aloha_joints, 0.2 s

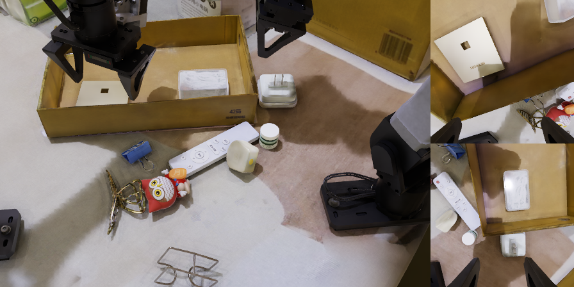R joints 27 78 64 -65 -13 -53, 214 -149 148, 6 30 -95, 99 -14 2, 52. L joints -51 97 75 -71 0 -23, 186 85 108, -2 4 -100, -47 -88 -3, 90. Camera -328 -29 566, 64 -6 -77, -9 -100 -1
[-0.891, 1.690, 1.315, -1.231, 0.007, -0.400, 0.98, 0.477, 1.353, 1.120, -1.131, -0.229, -0.931, 0.57]

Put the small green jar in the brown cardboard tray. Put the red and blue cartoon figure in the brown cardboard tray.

[-0.992, 1.630, 1.321, -1.253, 0.009, -0.304, 0.90, 0.493, 1.186, 1.109, -1.268, -0.272, -0.875, 0.54]
